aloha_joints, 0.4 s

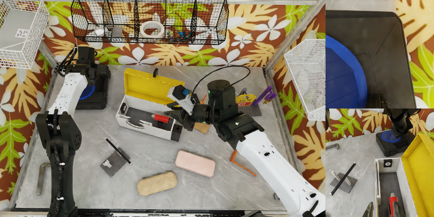R joints 24 88 73 -19 -40 -23, 350 -28 270, 31 85 -43, 94 -35 -1, 26. L joints -1 150 139 -43 -21 -79, 634 351 76, 54 34 -77, 84 -19 51, 0. Camera 66 -2 834, 46 -1 -89, 1 -100 1
[-0.018, 2.625, 2.419, -0.758, -0.358, -1.385, 0.00, 0.415, 1.544, 1.278, -0.332, -0.702, -0.405, 0.28]

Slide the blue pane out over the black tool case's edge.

[-0.013, 2.608, 2.316, -0.664, -0.335, -1.376, 0.00, 0.415, 1.545, 1.280, -0.331, -0.702, -0.403, 0.27]
